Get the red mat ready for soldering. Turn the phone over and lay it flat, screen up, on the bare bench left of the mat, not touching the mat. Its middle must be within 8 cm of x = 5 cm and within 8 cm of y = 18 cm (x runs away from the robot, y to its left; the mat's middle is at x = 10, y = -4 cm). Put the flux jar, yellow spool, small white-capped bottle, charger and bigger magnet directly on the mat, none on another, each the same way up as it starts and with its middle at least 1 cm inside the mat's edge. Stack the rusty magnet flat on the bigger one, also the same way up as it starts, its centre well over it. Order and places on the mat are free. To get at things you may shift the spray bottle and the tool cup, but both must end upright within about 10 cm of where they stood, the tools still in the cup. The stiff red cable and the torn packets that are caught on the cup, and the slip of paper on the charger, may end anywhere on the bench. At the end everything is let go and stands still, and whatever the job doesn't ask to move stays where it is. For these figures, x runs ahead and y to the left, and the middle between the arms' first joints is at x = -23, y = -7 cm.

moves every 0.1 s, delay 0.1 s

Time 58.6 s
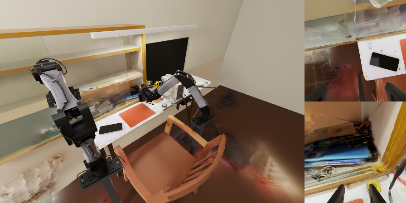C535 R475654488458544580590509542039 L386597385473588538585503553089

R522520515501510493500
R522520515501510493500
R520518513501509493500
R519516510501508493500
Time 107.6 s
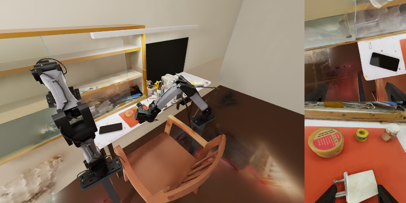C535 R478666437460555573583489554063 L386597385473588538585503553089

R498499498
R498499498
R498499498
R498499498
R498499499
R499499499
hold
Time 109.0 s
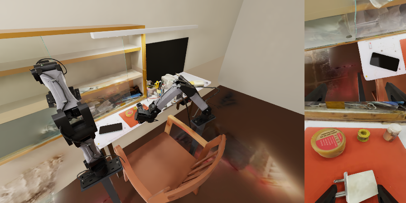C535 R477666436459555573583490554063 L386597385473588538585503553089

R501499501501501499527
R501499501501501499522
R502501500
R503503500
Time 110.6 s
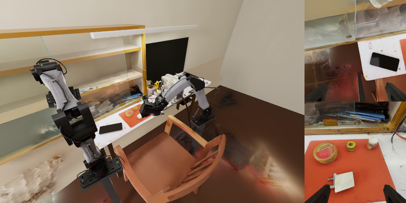C535 R487649439455552573584496554081 L386597385473588538585503553089

R523480516496497502500
R523485514495496502500
R525484515495496503500
R534481519495496503500
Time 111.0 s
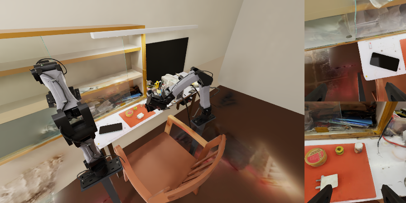C535 R497644445456553572584496554078 L386597385473588538585503553089

R523479515495496505500
R522482514495496506500
R524488515496495505500
R533491520496495503500
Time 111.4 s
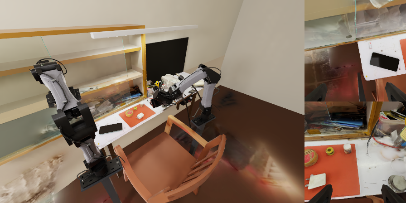C535 R507640451455555571584498555078 L386597385473588538585503553089

R522489515496495504500
R519492515496495505500
R521500516496494505500
R529507521496494504500
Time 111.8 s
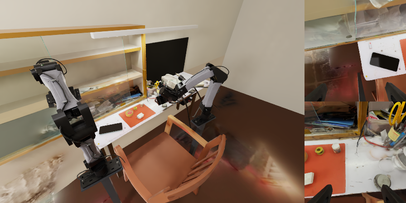C535 R517639457455556570584498555078 L386597385473588538585503553089

R519501515496495505500
R510504512496494507500
R507512512496493508500
R511522515496493507500
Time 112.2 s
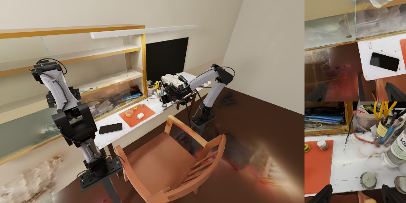C535 R526643464456558568584499555078 L386597385473588538585503553089

R506513512497493507500
R496506507498492510500
R491502505499492511500
R493504505499493510500
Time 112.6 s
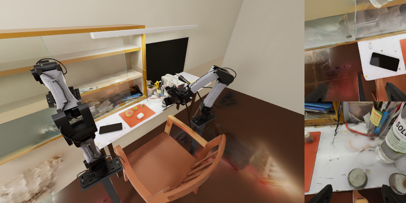C535 R532652469457561566583499555078 L386597385473588538585503553089

R493504505499494509500
R492503503499494508500
R493504502499494507500
R494503501499494507500
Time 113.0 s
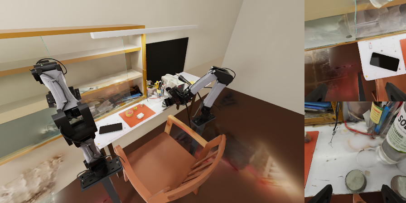C535 R532656471455561565583502556078 L386597385473588538585503553089

R495502501499494507500
R495502501499494506500
R495502501499495506500
R494500500500495506500
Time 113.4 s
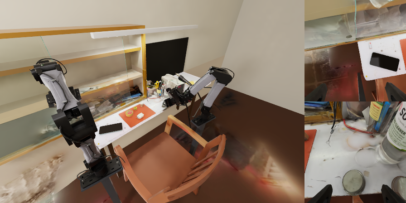C535 R533658473454561565582503556078 L386597385473588538585503553089

R494498499500495506500
R494496498500495506500
R494495498500495506500
R495496498500495505500
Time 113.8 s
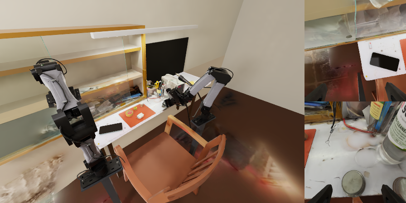C535 R533659473453561564582503557078 L386597385473588538585503553089

R495496498500496505500
R495495498500496505500
R494493499500497505500
R496493500501498504500
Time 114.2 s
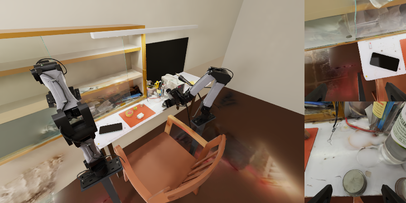C535 R532660472450560562580505559078 L386597385473588538585503553089

R497493500501500503500
R499495500
R500497500
hold
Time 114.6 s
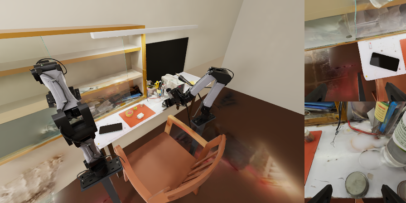C535 R531658473448559562579507560078 L386597385473588538585503553089

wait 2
R498508503499501497500
R497514504499502495500
R495518505498502493500
R492516505499502494500
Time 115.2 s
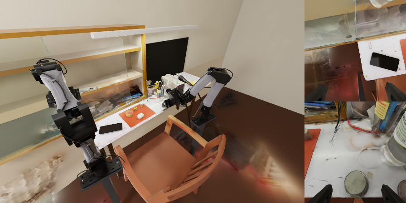C535 R532661472450561562580505560078 L386597385473588538585503553089

R490509506499502497500
R491506505
R492505506500502498500
R492506506500502498500
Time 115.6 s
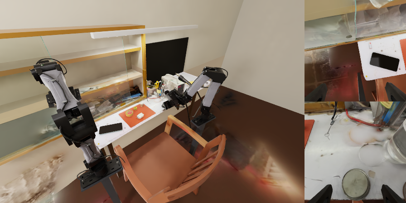C535 R531665473453564561580502560078 L386597385473588538585503553089

R492507507500502497500
R494507507500503497500
R495504506500503498500
R496502505
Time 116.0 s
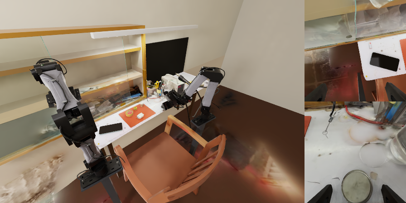C535 R530667473455566560580500560078 L386597385473588538585503553089

R497502505
R497502505
R497502505
R497502505
R499502504
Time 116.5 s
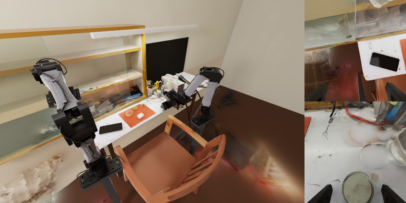C535 R529667474455565561580500560078 L386597385473588538585503553089

R501502502
R501501501
hold
hold
